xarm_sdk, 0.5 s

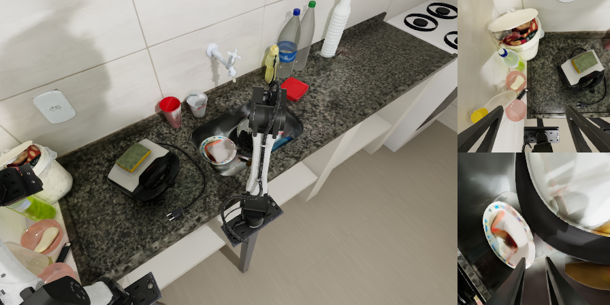R 307 -393 72, 39 32 -86, -62 -60 -51, 30. L 275 271 451, 50 -1 -86, 0 -100 1, 94. Camera -211 -8 967, 49 -30 -82, -55 -84 -1
right.set_servo_cartesian([306.8, -393.3, 72.0, -149.6, -1.9, -47.5])
right.set_gripper_position(272)
left.set_servo_cartesian([275.4, 271.4, 450.5, 179.5, -30.1, 0.1])
left.set_gripper_position(848)

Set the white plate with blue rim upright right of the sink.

right.set_servo_cartesian([302.5, -382.5, 78.3, -145.2, 0.3, -48.8])
right.set_gripper_position(278)
left.set_servo_cartesian([275.3, 271.3, 450.8, 179.5, -30.1, 0.2])
left.set_gripper_position(846)
